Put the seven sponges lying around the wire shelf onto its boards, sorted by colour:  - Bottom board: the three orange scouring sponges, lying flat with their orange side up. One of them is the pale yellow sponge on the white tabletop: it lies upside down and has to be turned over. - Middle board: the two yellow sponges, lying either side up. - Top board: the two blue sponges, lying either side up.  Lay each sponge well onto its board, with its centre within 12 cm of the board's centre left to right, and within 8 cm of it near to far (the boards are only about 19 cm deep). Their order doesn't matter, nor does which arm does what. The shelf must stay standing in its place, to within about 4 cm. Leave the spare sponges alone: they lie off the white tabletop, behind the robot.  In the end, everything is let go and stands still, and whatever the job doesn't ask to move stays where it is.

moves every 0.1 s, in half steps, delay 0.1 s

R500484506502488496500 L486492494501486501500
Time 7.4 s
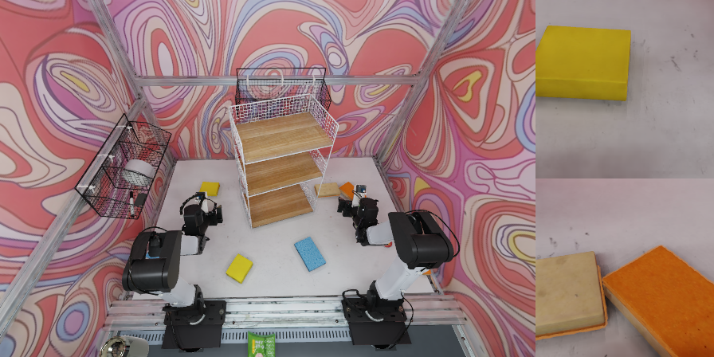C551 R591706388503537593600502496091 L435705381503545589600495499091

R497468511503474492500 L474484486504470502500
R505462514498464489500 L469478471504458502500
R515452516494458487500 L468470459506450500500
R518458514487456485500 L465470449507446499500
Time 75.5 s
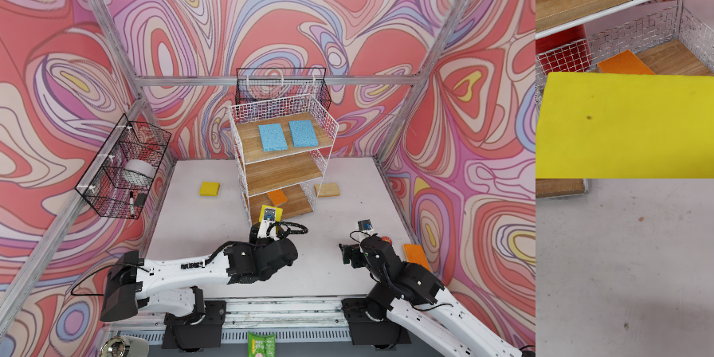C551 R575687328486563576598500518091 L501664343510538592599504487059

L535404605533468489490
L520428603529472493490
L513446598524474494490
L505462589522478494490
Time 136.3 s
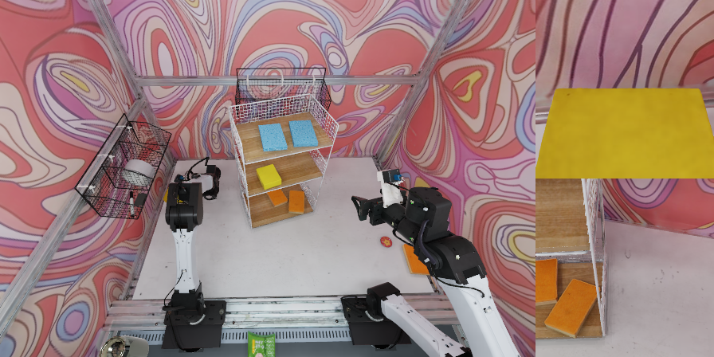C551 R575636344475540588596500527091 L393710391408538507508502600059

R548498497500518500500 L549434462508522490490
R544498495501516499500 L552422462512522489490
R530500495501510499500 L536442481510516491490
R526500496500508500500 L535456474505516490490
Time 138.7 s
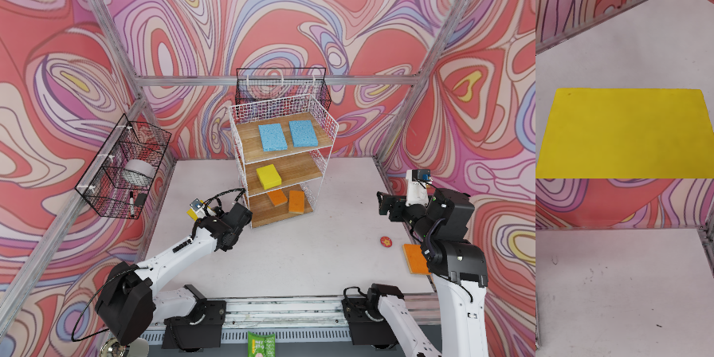C551 R594636344499539592600500501091 L439678351440546566568486572058

L553460469507518502490
L567452467507524502490
L548458476507518502490
R500504500 L542460475507516505490
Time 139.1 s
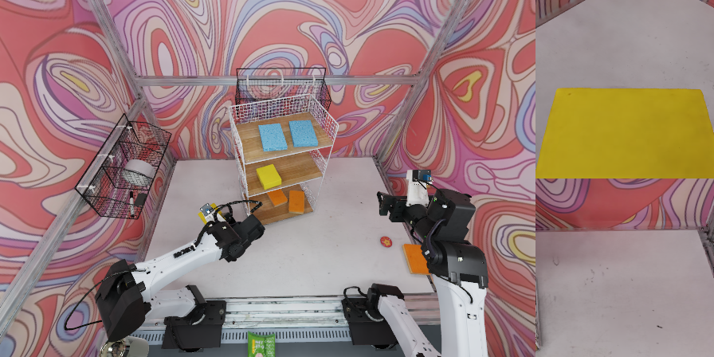C551 R594636344499539592600500502091 L450675346451546574578485561058

R500504500 L548462473505520509490
R500504500 L568456471507526510490
R500504500 L549464480507518510490
L545464484507516510490
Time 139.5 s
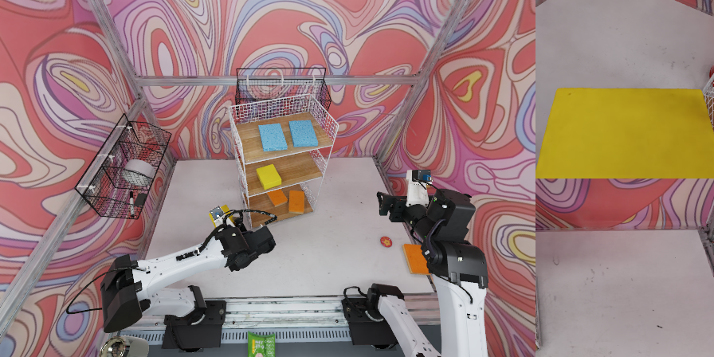C551 R594636344499539592600500502091 L461671342461544581586485549058

L552462486508518512490
L572454484509524513490
L556460490508518512490
L554462497510516508490
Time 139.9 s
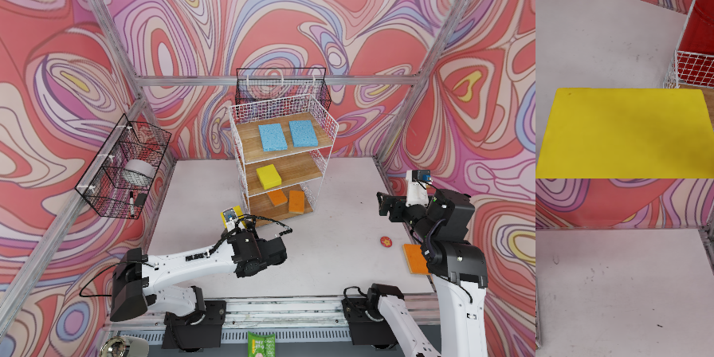C551 R594636344499539592600500502091 L471667339469541586592488538058

L558460505511514506490
L577456508512518505490
L570462509512516505490
L569462516512514505490
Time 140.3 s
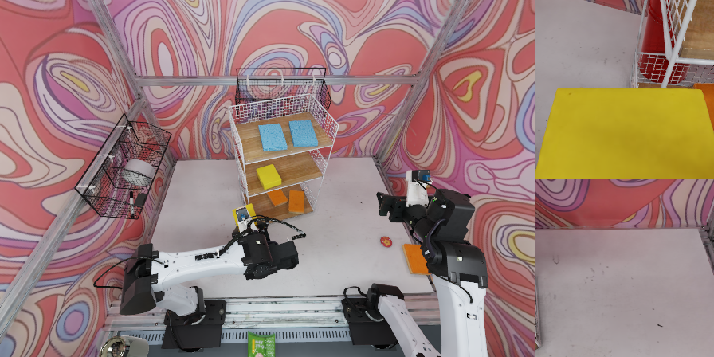C551 R594636344499539592600500502091 L481662339476538589594488531058

L572458524512512505490
L585450529514514504490
L574456525514512504490
L569456532514510504490
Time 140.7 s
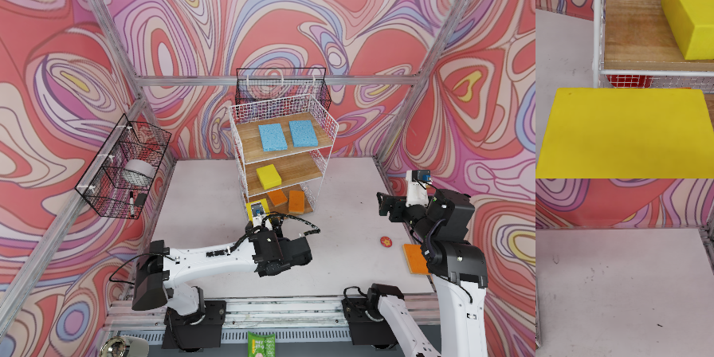C551 R594636344499539592600500502091 L492658342481535592596488524058

L570454539514510506490
L578448548515508505490
L563452543514506504490
L560452551514504504490
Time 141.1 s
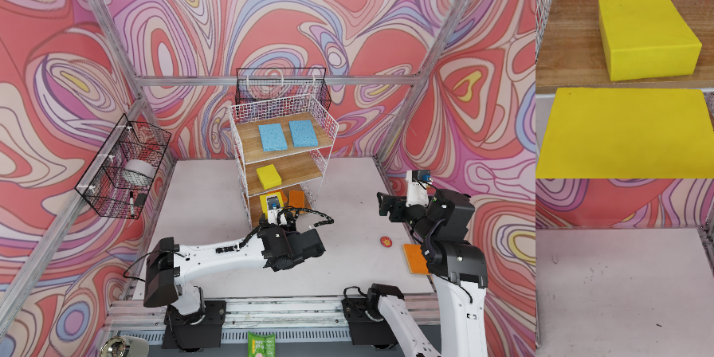C551 R594636344499539592600500501091 L503654346486531594598489518059

L558452558514502506490
L564448569515502505490
L564452577517500507490
L561456580517500507490
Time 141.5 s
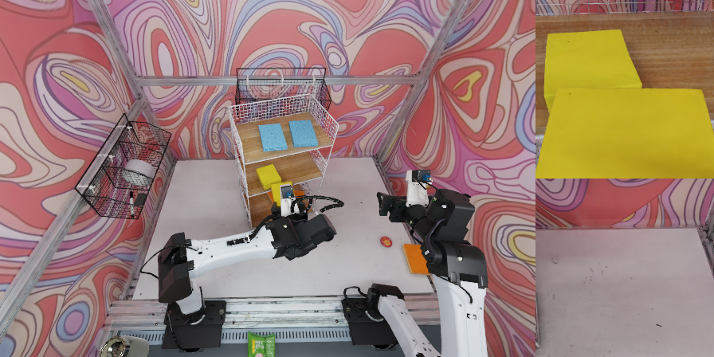C551 R594636344499539592600500501091 L512649355487527596598492515059

L557458581517500504490
L551468583515500502490
L548474586515502502490
L548480586513502502490
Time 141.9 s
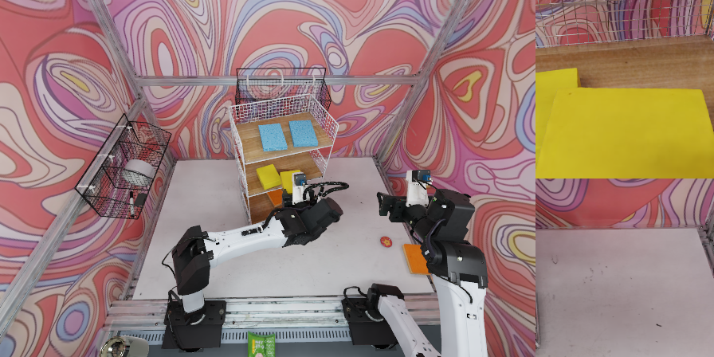C551 R594636344499539592600500501091 L519648366485521597599497516059

L545492586511504501490
L543498577510506499490
L536500567510506496490
L532494554509506495490
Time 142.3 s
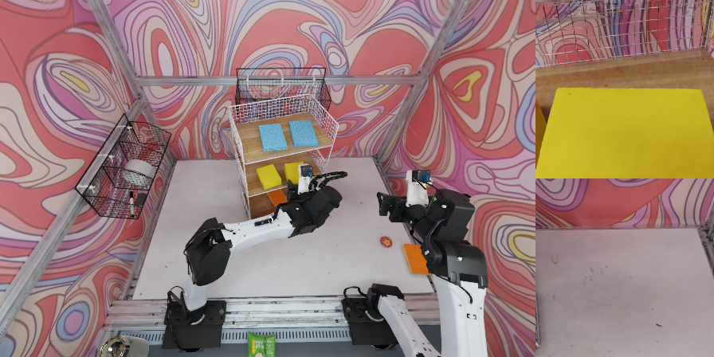C551 R594636344499539592600500501091 L523651378482517597598503517059

L527490545509506492490
L523488538508506490490
L518490535508506490490
L517492533505506490490
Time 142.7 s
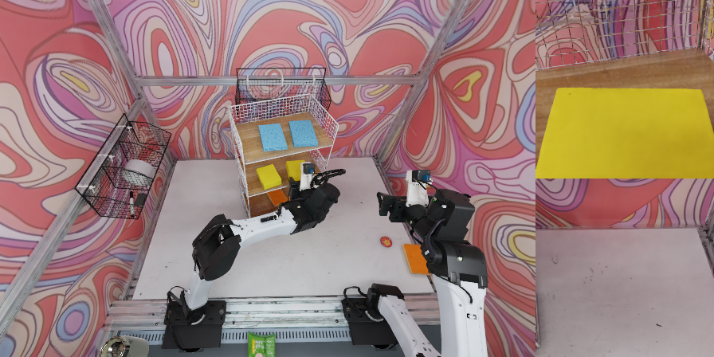C551 R594636344499539592600500501091 L524654383482515597598505517059

L517492531505506490490
L516494526503506492490
L516496526505506493490
L513500526503504495490
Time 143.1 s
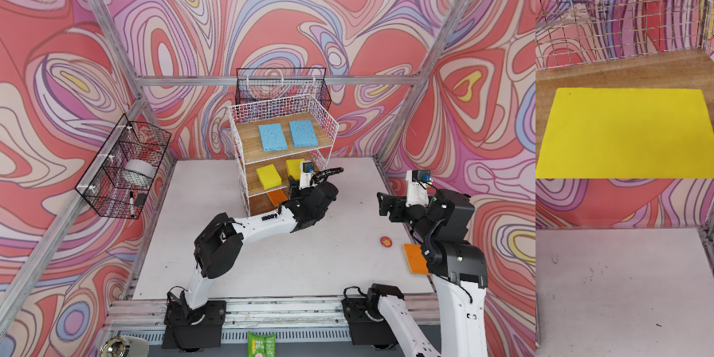C551 R594636344499539592600500501091 L525655385482515597598505517059

L511500525503504495490
L512500522502504496490
L512502519502506496490
L513502518500506497522
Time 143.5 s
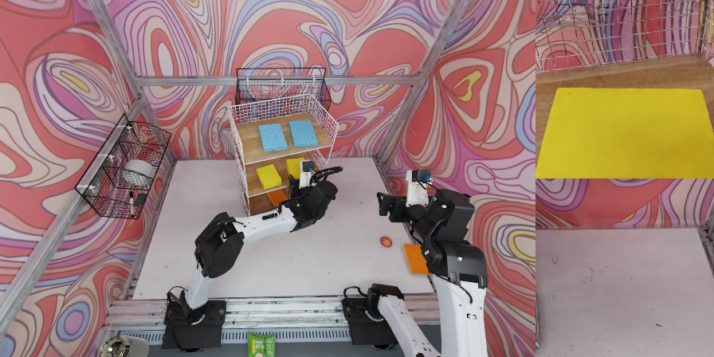C551 R594636344499539592600500501091 L525655386482514597598504517059

L513502518500506497522
L512502516500504497519
L512502513
L508504509
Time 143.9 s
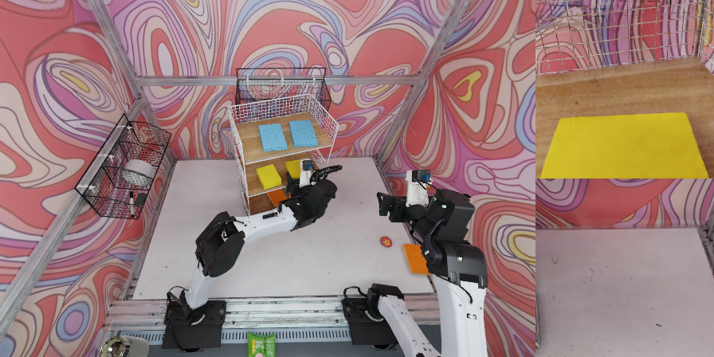C551 R594636344499539592600500501091 L525654388483514598599502516079

L504504504
L501504501
L500504500
hold
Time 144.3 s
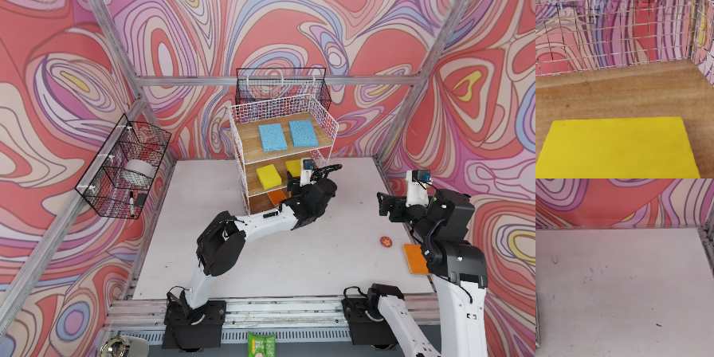C551 R594636344499539592600500501091 L526654389485514598599502515079

L500504500
L500504500
hold
L500504500
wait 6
R513518494496506501500 L501490480502498496500
R523536487491512502500 L502478463505496490500
R537558478488518505500 L507470442505498490500
R542568475486520505500 L511462428503500492500
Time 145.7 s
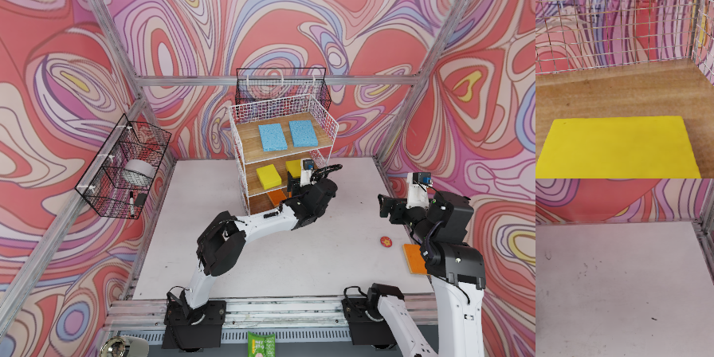C551 R596639343502541591600500497091 L526655388484514598599501516079

R541568474486520505500 L511454423503502492500
R537566475487518506500 L487450417499504493511
R535568474487518506500 L465444413496506493511
R537570472487518506500 L448436409496508490506
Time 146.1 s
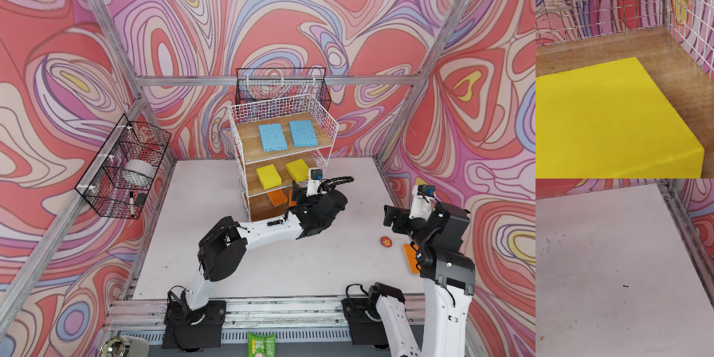C551 R604651338515548586598502482091 L531657378488518598599507511087

R537572472486518505500 L434440414496512487500
R538570474486518505500 L428454422494516487500
R538568474487516504500 L426470429491518487500
R538568474488516505500 L428476438489520485500
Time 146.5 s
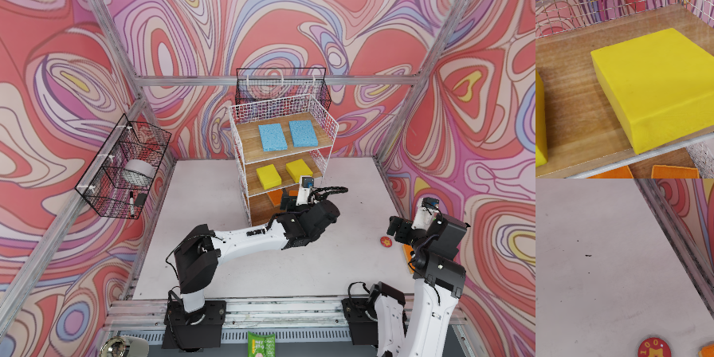C551 R612663333525556579595502468091 L522655366494524597599511504090

R538566474488516505500 L431482441490522482500
R535562476490516504500 L432484443490522482500
R538560477491516502500 L432486448490520482500
R540560475493518501500 L433488453491520484500
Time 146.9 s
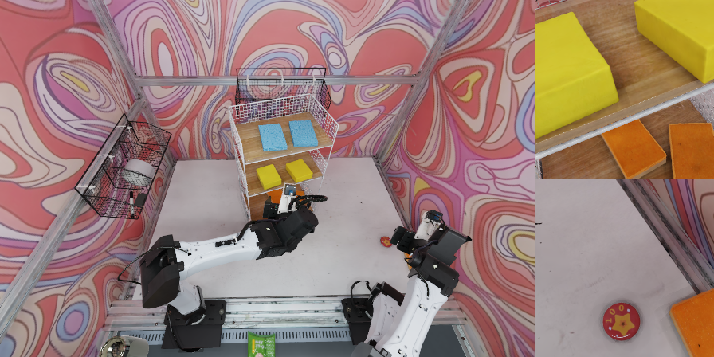C551 R619675328533563570589503455091 L510657358503533594599511493090

R544558474493518501500 L432492457491520484500
R542558475493518501500 L431494462492518485500
R541554477493516501500 L438494467494518487500
R536550481493514501500 L449492470495516486500
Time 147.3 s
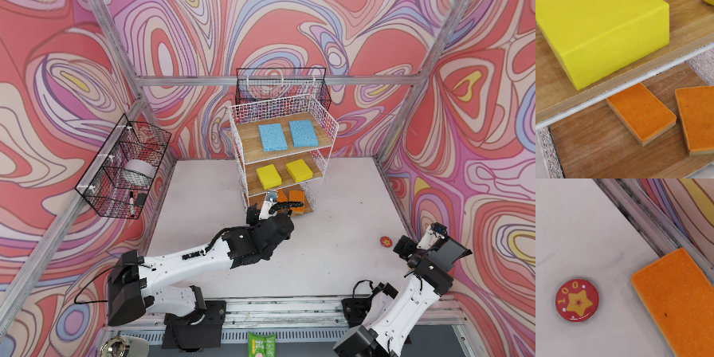C551 R626687322540569560582502443091 L499660352512540591598508483090

R528534489496508501500 L467490478499514487500
R523528490497506500500 L475488482499510487500
R522524488497506500500 L478486485502508487500
R519526488496506501500 L477484486502506487500
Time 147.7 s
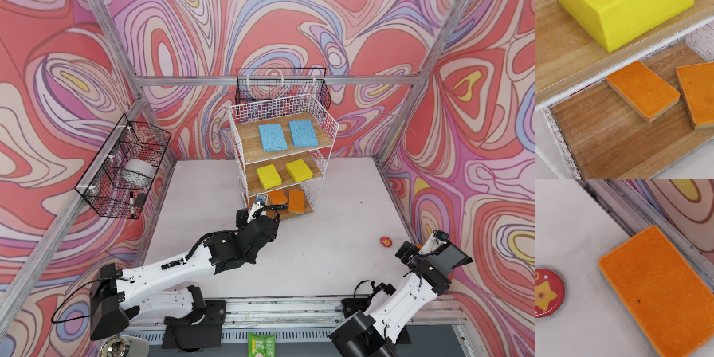C551 R630693318544571555578501437091 L493663349518544588597507477090

R515524492 L478482487504506486500
R512520495496502501500 L482478489504504486500
R509516495497502503500 L486480491505504488500
R509516495 L485480492505502488500
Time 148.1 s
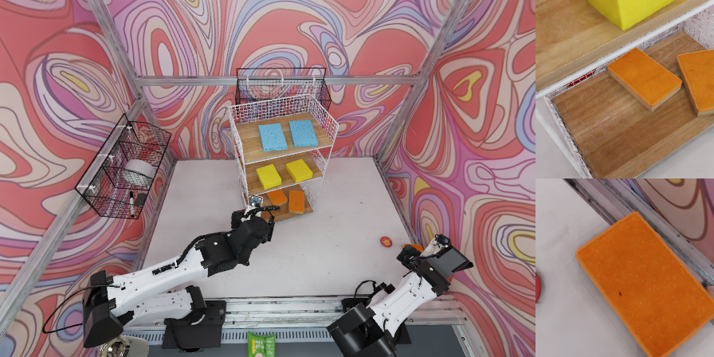C551 R632697316545573551575500434091 L490664348520546586596506474090

R509518492497504503500 L485480492506502486500
R505520493 L483478493506500486500
R503516497498502504500 L488476495508500485500
R503510497 L492474497508500485500
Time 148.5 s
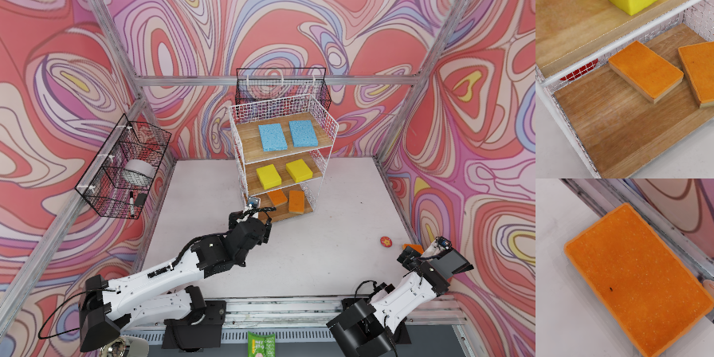C551 R632699315545574550574500433091 L488665347521547585596506472090

R504506499 L495474497508500485500
R503504497 L496472498508500485500
R501504499 L496472498509498486500
R501504499 L496472498509498486500
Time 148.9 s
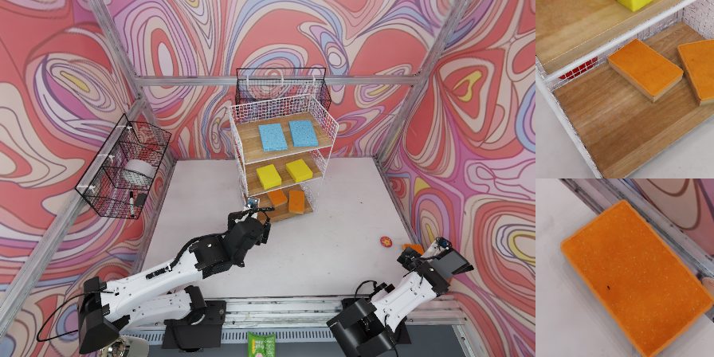C551 R633699315545574549573500432091 L488665347522548585596506472090

R500504500 L499474499508498488500
R501504501 L501480501506498489500
L503486503505498493500
L503492503503498495500
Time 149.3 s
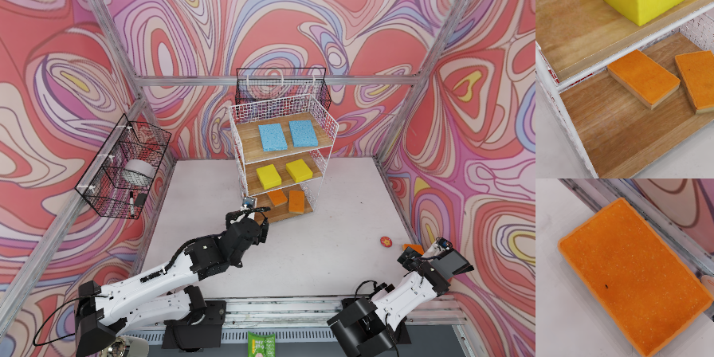C551 R633700315545575549573500432091 L487662346524545586596503472090

L501496501
hold
hold
hold
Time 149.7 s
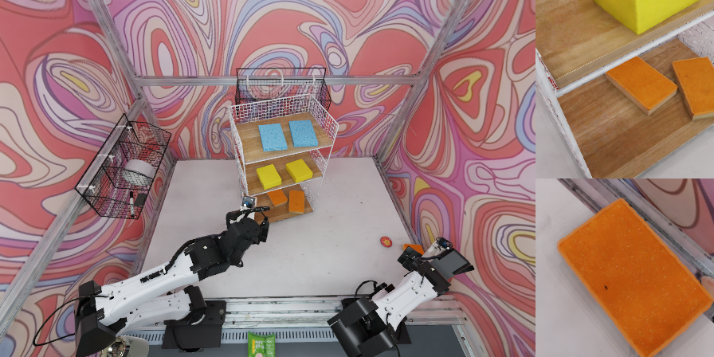C551 R633700315545575549573500432091 L487662347524543587596501472090

hold
R523494517503500492460
R551488532508502485460
R562486539510502481468
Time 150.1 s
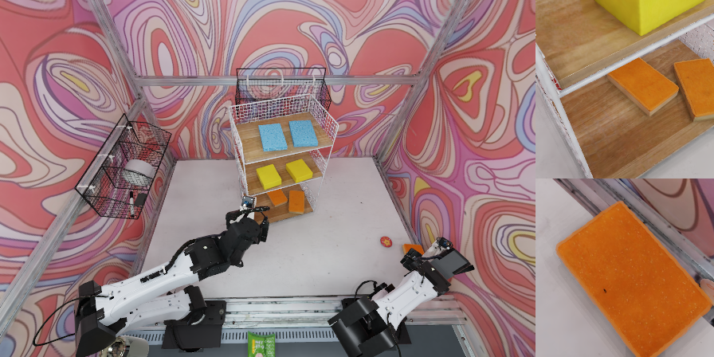C551 R634700316546574549573500432062 L487662347524543587596501473090

R566504546506504486489
R564518550502504490494
R556524547500504494500
R550536538500506497500
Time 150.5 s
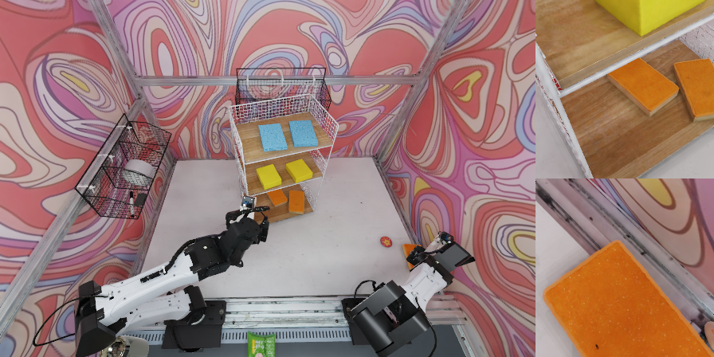C551 R641705322544574550575499434041 L487662347524543587596501473090

R548540535499506499500
R541532531500504497500
R526538520499504499500
R515536511500504497500
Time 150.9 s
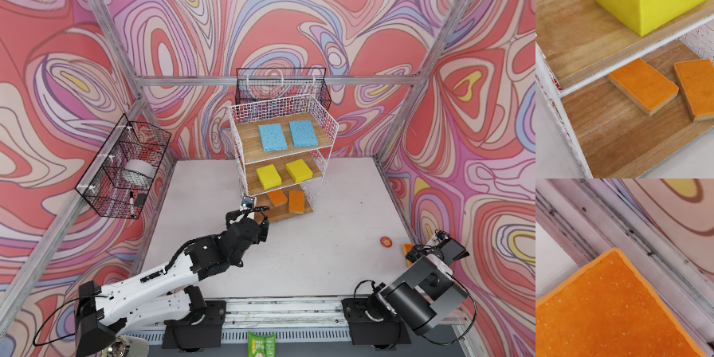C551 R645715326540579547575501434041 L487662347524543587596501473090

R504536502499504499500
R496536496496504501500
R499520496496506501500
R496518496494506503500
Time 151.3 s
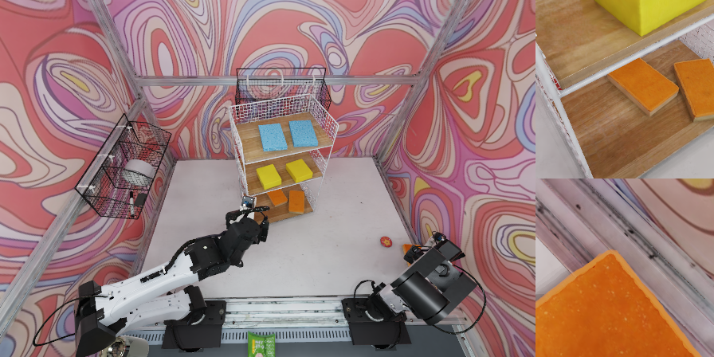C551 R647719327541578547575501434041 L487662347524543587596501473090

R485516489496506504500
R475514485496508504500
R459514481494508505500
R443514479493506507500
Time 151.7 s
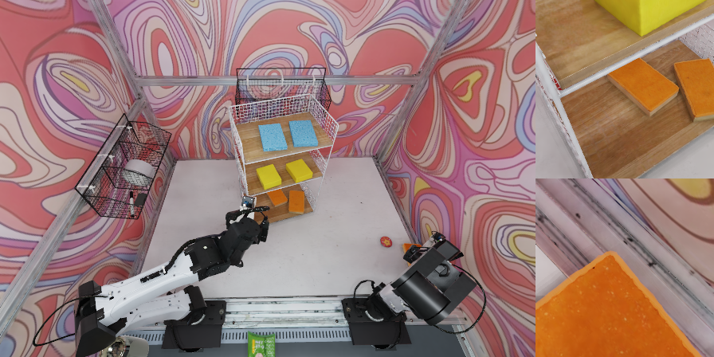C551 R646719328543576548574500433041 L487662347524543587596501473090

R435516475491506508500
R435518472492506510500
R442522471491506511500
R449524470489506512500
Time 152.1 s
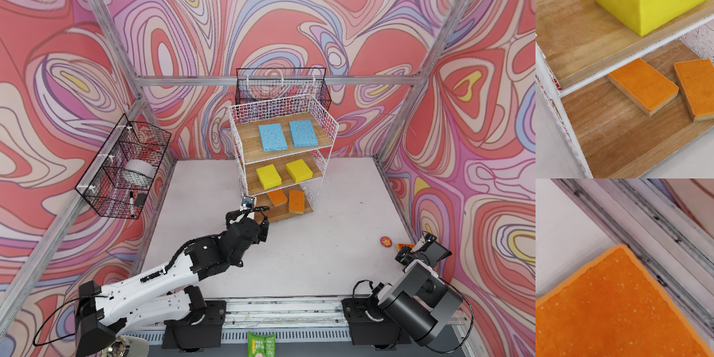C551 R638719327543575549575500434041 L487662347524543587596501473090

R463522474488506511500
R474522477488506511500
R487504482493506507500
R495486488496506504500
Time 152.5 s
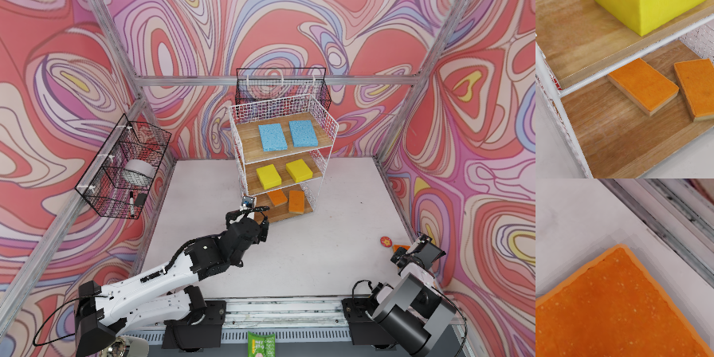C551 R634719326542576549575500434041 L487662347524543587596501473090

R494468487493504504500
R495452488493504504500
R495446488493504504520
R491454484491504508520
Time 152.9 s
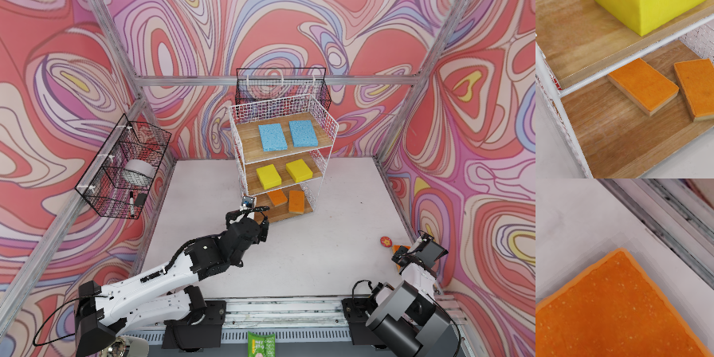C551 R634714326542577549575501434045 L487662347524543587596501473090

R490476482490504509511
R489492485491504508500
R492498488493504504500
R496494493496504501500
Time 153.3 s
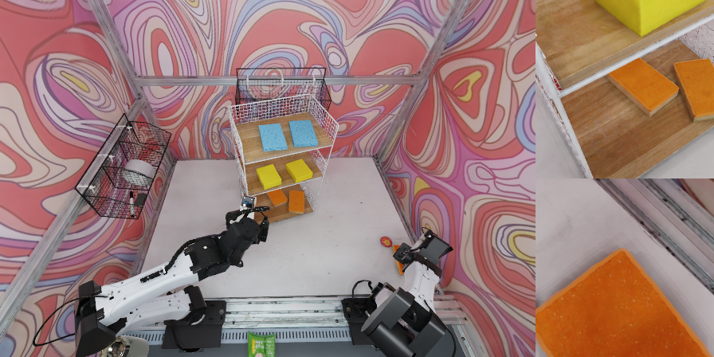C551 R633711325540579546575501434060 L487662347524543587596501473090

R500490494
R502490496
R504488499
R506490500
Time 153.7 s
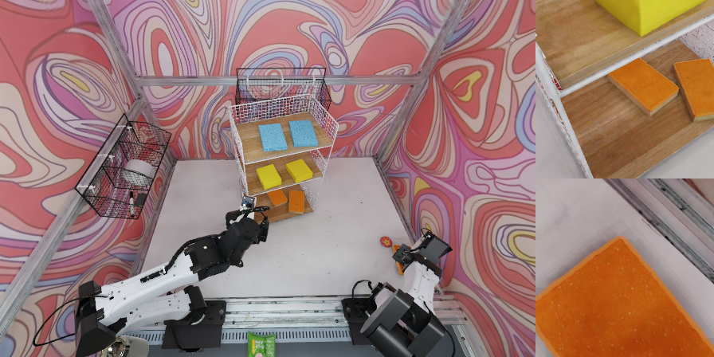C551 R632711324540580545574501433060 L487662347524543587596501473090

R504494502
hold
hold
hold
